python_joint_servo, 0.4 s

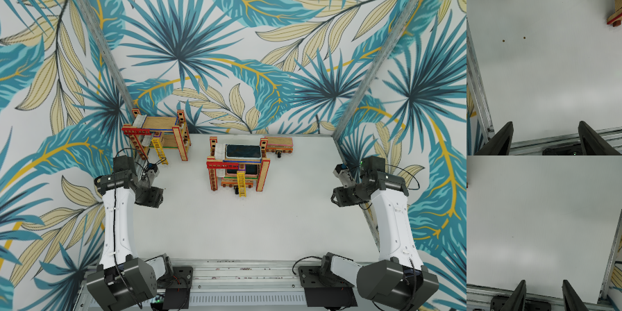R joints -18 67 69 -75 -9 -26, 231 -353 199, 30 6 -95, 16 -99 -1, 39. L joints 19 68 69 -74 9 28, 234 358 198, 31 -5 -95, -18 -98 0, 69. Camera -114 65 896, 62 -2 -78, -1 -100 2
right.servo_j([-0.308, 1.172, 1.211, -1.306, -0.149, -0.447])
right.gripper.move(0.039)
left.servo_j([0.335, 1.195, 1.205, -1.287, 0.158, 0.494])
left.gripper.move(0.069)

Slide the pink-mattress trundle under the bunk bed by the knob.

right.gripper.move(0.093)
left.gripper.move(0.093)
